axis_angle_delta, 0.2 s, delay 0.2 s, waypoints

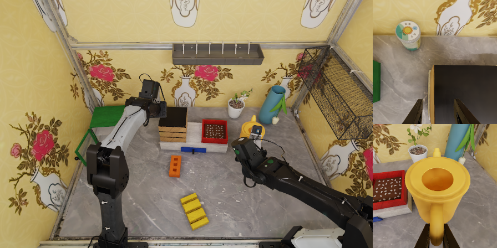R 339 -193 198, 82 -25 -51, -28 -96 3, 15. L 527 183 213, 64 -14 -76, -8 -99 11, 38. Camera -130 61 894, 65 0 -76, 0 -100 0

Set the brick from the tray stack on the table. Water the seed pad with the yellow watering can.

right position: 3.1 -6.4 -1.8; rotation: 0.02 -0.38 -0.92 13.0; gripper: 0.0
left position: 0.0 0.0 -0.1; rotation: -0.09 -0.99 0.08 0.6; gripper: 3.7
